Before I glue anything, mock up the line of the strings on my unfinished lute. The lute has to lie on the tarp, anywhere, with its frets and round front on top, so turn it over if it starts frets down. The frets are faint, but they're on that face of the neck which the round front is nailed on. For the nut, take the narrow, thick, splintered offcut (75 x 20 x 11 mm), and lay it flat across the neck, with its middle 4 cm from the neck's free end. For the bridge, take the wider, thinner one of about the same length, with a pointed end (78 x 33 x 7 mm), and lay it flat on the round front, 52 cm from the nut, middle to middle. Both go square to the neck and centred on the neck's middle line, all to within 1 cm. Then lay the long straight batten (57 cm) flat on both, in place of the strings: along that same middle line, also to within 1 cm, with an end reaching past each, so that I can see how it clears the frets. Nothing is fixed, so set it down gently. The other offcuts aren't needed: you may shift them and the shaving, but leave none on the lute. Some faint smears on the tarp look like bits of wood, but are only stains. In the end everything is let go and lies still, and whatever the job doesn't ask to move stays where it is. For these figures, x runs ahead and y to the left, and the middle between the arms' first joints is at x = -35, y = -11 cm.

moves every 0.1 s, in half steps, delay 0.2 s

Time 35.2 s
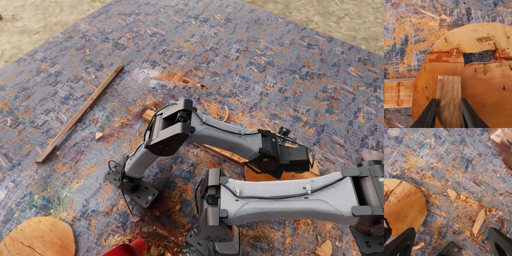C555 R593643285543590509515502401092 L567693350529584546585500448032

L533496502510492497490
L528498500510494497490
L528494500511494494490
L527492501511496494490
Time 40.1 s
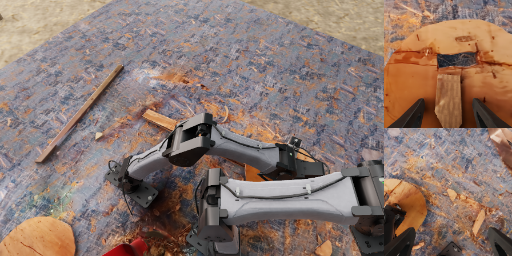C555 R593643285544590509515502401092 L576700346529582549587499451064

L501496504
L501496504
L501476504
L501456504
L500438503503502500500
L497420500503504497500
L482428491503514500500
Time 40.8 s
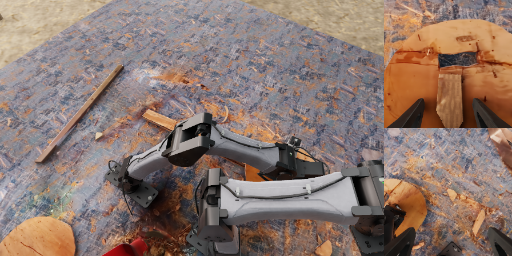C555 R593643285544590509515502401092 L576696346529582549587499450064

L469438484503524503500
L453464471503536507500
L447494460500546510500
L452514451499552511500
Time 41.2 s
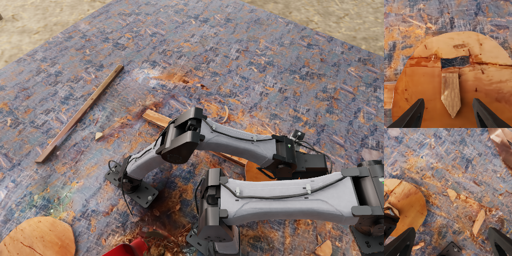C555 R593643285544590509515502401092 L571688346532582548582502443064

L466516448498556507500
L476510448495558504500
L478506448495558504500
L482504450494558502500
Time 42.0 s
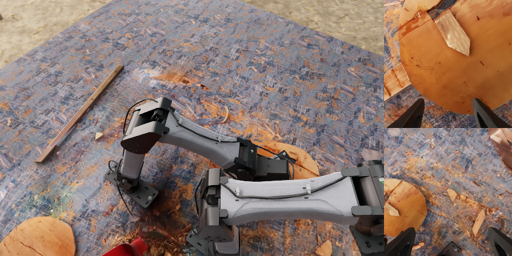C555 R593643285544590509515502401092 L552694334536589527538512408064

L478508451495560509500
L481508451493560511500
L478508454494558512500
L479506458494558512500
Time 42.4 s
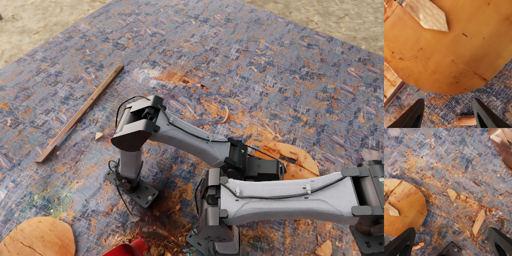C555 R593643285544590509515502401092 L547696330535592518514513402064

L474508459494560515500
L471510462495560517500
L465512464495560519500
L462512466496560521500
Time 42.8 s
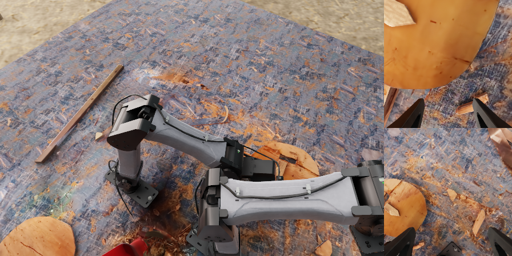C555 R593643285544590509515502401092 L545697326533594508487513402064

L461512468496560521500
L462512469496560521500
L464512472496560521500
L467510472495560519500
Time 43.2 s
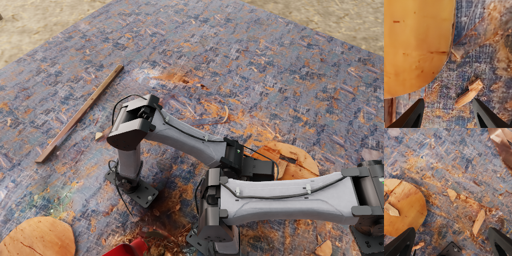C555 R593643285544590509515502401092 L541698323526596500459511409064

L471510474495560519500
L477512475494560518500
L481516477494558518500
L488524479494546515500
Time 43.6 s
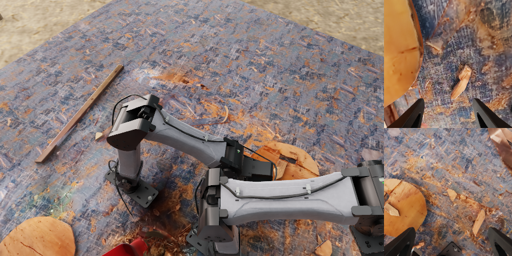C555 R593643285544590509515502401092 L537699320518598494432508427064

L490528482494534515500
L492528484494522512500
L493528485493518511500
L493528485493514511500
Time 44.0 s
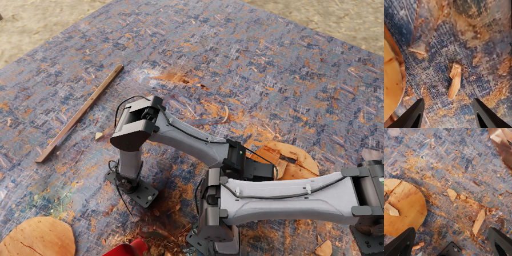C555 R593643285544590509515502401092 L536701319514599492421506439064

L494534487493514511500
L494532487493510511500
L496528488492506509500
L496524488494502508500
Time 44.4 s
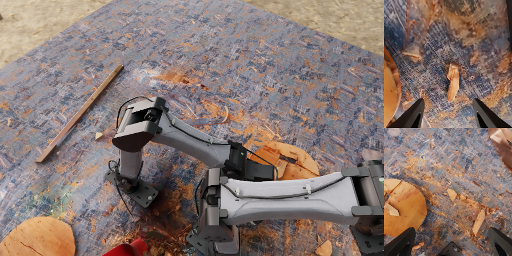C555 R593643285544590509515502401092 L535703319512599491417505444064

L496522488494502508500
L496522488494502508500
L495522491494500508500
L495520491494500508500
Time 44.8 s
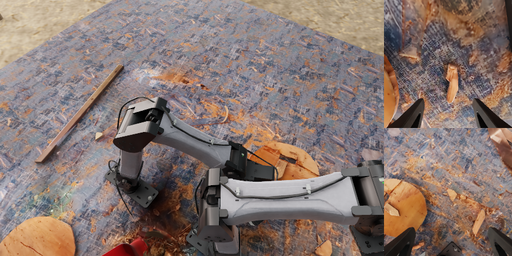C555 R593643285544590509515502401092 L535704318510599491417504445064

L497512493495500504500
L499504496
hold
hold
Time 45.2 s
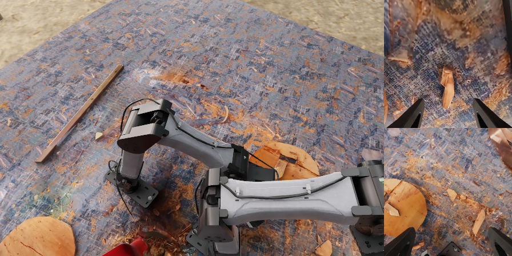C555 R593643285544590509515502401092 L534706317507599488416500445064

hold
hold
L501508504499500498478
L502516506497500497478
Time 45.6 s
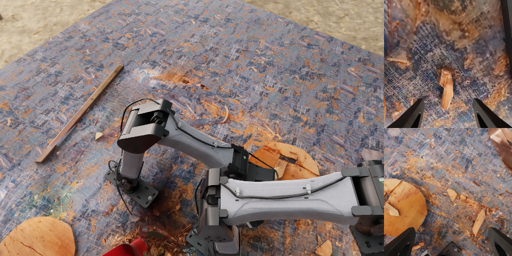C555 R593643285544590509515502401092 L534706317508599488416500445064

L502520509497500497488
L506516508
L509514505
L508516504
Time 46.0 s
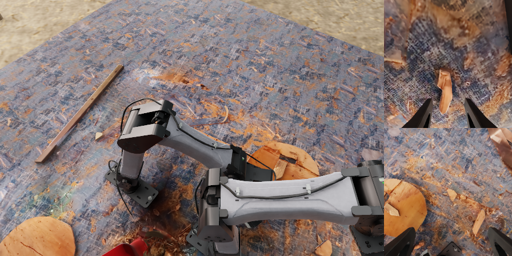C555 R593643285544590509515502401092 L534709317508599487416500445043

L505520503
L504518505
L504510505
L504504505
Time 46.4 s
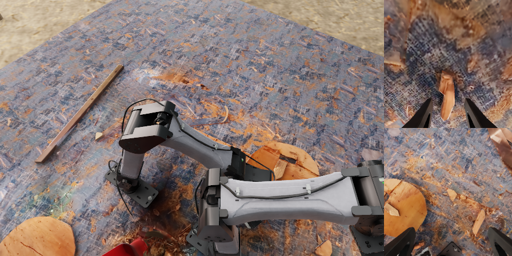C555 R593643285544590509515502401092 L534711317509599487416500445043

L504502505
L502502506
L501502504
L501502504
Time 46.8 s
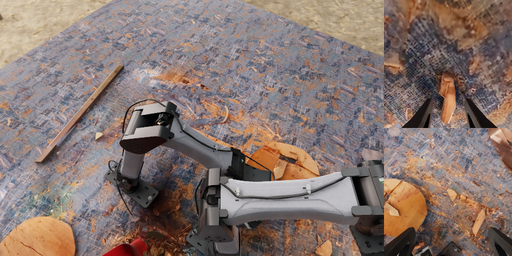C555 R593643285544590509515502401092 L534711317509599487416501445043

hold
hold
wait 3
L500500500500500500460
L500500500500500500460
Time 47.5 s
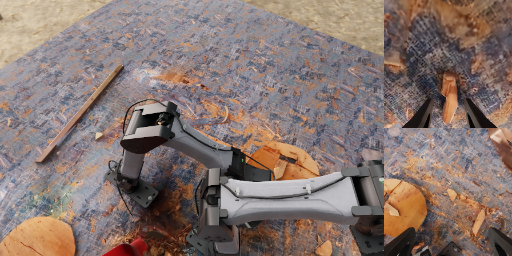C555 R593643285544590509515502401092 L535712318509599487416500445043

L500500500500500500481
L500500500500500500482
L500500500500500500482
L500500500500500500482
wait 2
L495474507500496500490
L489448514500490500490
L478434530499480498490
L466422543499470498490
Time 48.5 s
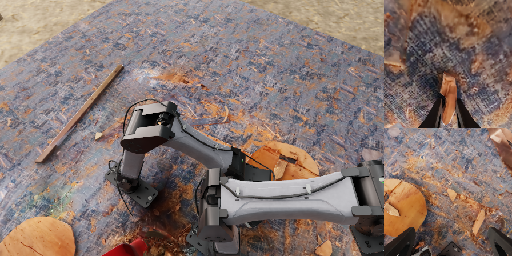C555 R593643285544590509515502401092 L534712319509599487417500445019

L453430556499460498490
L434452564500452503490
L437476549501462507490
L438482550501460507490
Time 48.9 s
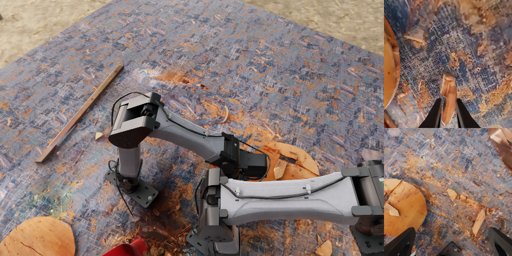C555 R593643285544590509515502401092 L530703328514598488428501430019

L442480555501456504490
L449480549501462502490
L449476554501460502490
L446476557501456502490
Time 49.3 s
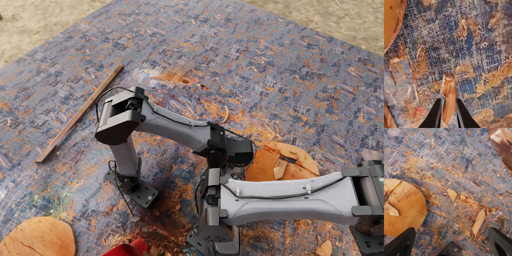C555 R593643285544590509515502401092 L522702336514598489443499418019

L449480549503462503490
L445480553503460503490
L440482556503458503490
L445484550504464505490
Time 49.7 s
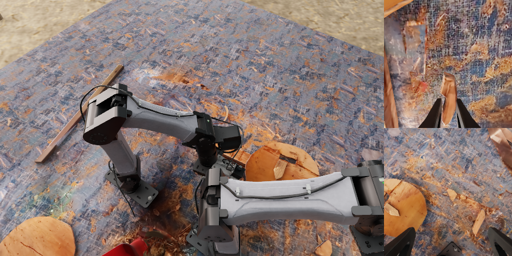C555 R593643285544590509515502401092 L517701344517598491459499409019

L442482552501462504490
L442482555501460504490
L445486547502464506490
L443484547501462504490
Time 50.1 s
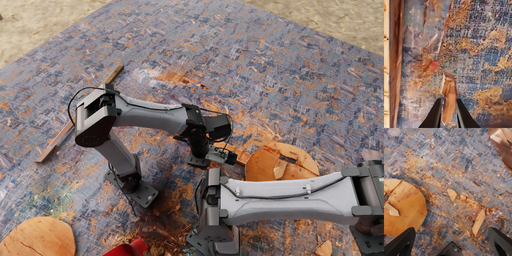C555 R593643285544590509515502401092 L511700352518598494475498403019

L439484549501460504490
L444486543501464504490
L441486545501462504490
L438486548501460504490
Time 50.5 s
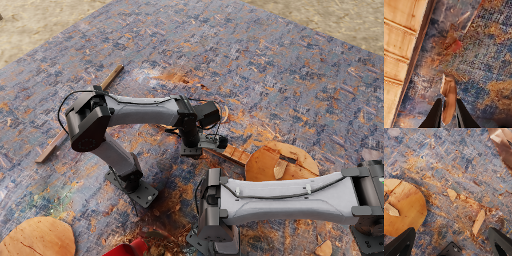C555 R593643285544590509515502401092 L503699362519598497497498400019

L445488540501466504490
L442486542499464506490
L440486544499462506490
L448486537498468504490
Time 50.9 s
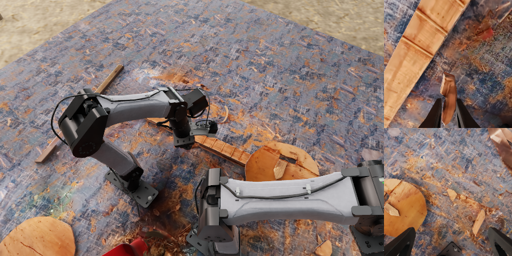C555 R593643285544590509515502401092 L497698369519598500513497401019

L448484540500466503490
L447482543500464503490
L455480537501468502490
L454478542500466500490
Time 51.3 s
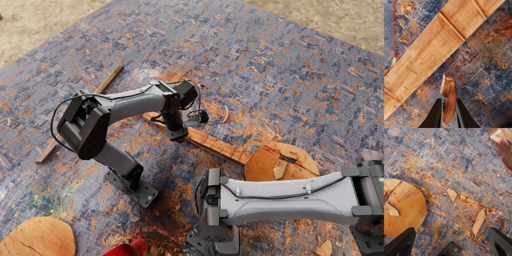C555 R593643285544590509515502401092 L489698378517598502533496406019

L455476549500464500490
L461476544500468500490
L462476549500466500490
L460476553500462500490
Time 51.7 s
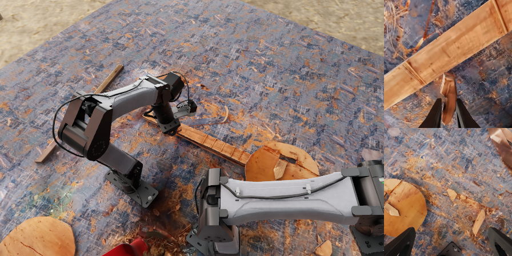C555 R593643285544590509515502401092 L481698386516599505552496414019

L465476546500466500490
L464476550500464500490
L460476553500462500490
L464476547500466500490
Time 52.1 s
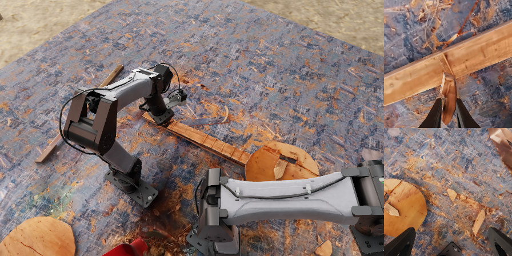C555 R593643285544590509515502401092 L475697393515599507564496423019

L466478543500468500490
L470482540500470500490
L469484541500470500490
L478484533501476502490
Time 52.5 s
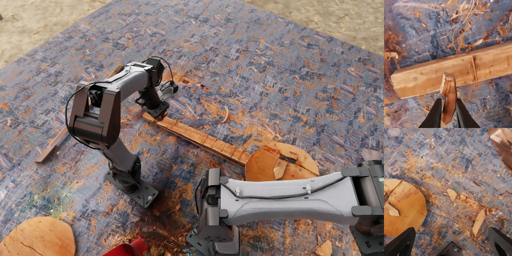C555 R593643285544590509515502401092 L469697400514599509576495435019

L486488527503480500490
L490492526506484501490
L489494527506484501490
L489494527506486501490
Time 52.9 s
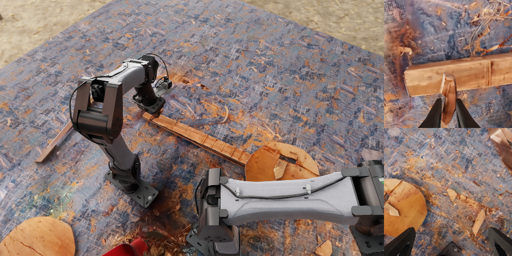C555 R593643285544590509515502401092 L466698403513599507582493443019

L490496529506486501490
L490496529508486501490
L491494530508488501490
L494492528508490501490
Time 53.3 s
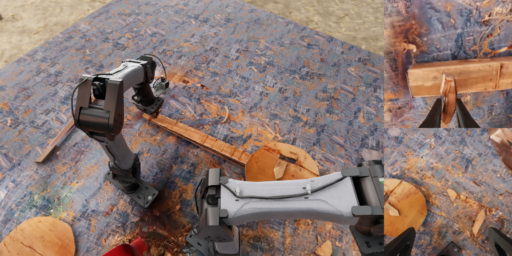C555 R593643285544590509515502401092 L464700405513599507585493448019

L495492522507492502490
L497488518507494502490
L498486517507494502490
L497486515507494502490
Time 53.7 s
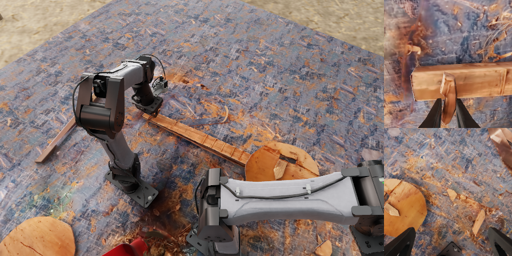C555 R593643285544590509515502401092 L463701406513599508586493449019

L497486515507494502490
L497486515507496502490
L497486515507496502490
L497488513506498501490
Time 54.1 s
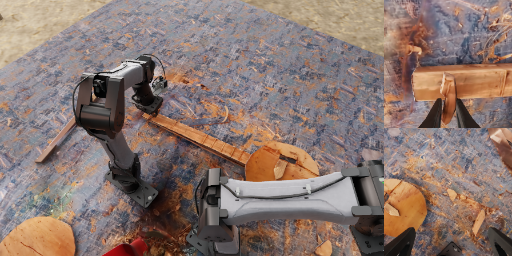C555 R593643285544590509515502401092 L464700406513599508586493450019

L498494507
L498496501
hold
hold
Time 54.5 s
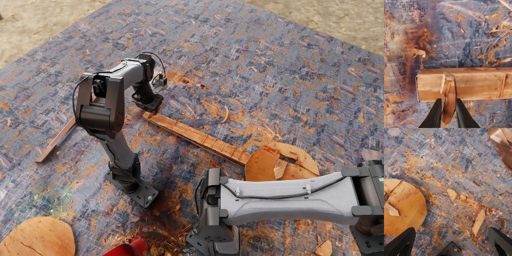C555 R593643285544590509515502401092 L463699408512599510587494451019

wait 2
L497504503504502505490
L495512504507504505490
L495518504508506506490
L497520497505506506490
L500524490499506506490
L501528489498506504490
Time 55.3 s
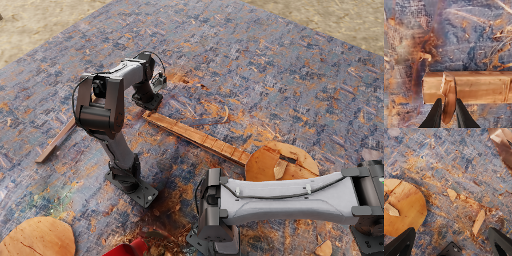C555 R593643285544590509515502401092 L462700410511598515587498451019

L500530487
L500532484497504503490
L500526484495504504490
L501522486494504502490
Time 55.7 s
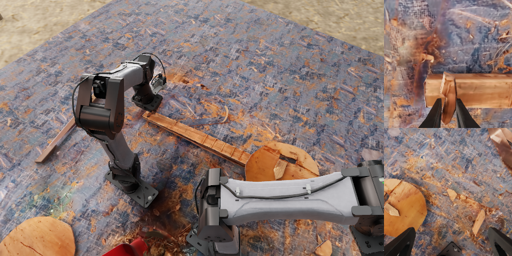C555 R593643285544590509515502401092 L462701410510598516587499451019

L501520486494504502490
L503520485494504502490
L503518485494506502490
L503518485494504502490
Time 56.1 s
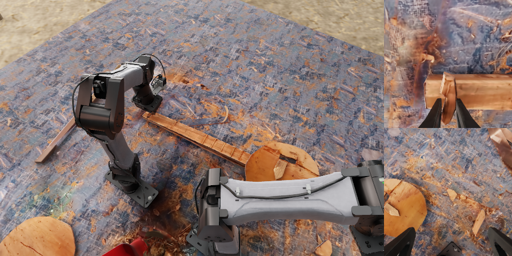C555 R593643285544590509515502401092 L462702410509598517587500451019

L504514489496504501490
L504510492
L502506496
L502504499
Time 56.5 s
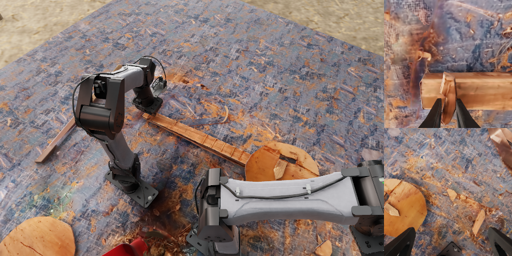C555 R593643285544590509515502401092 L462703409509598515587500450019

hold
hold
hold
hold
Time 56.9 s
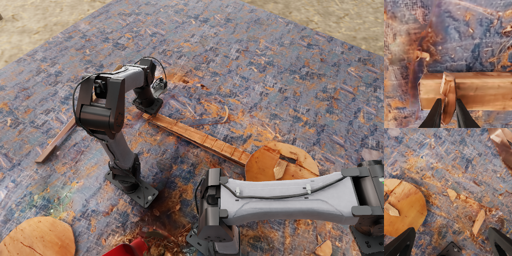C555 R593643285544590509515502401092 L462704408509599514587500450019

hold
L500500500500500500534
L500500500500500500534
L500500500500500500527
hold
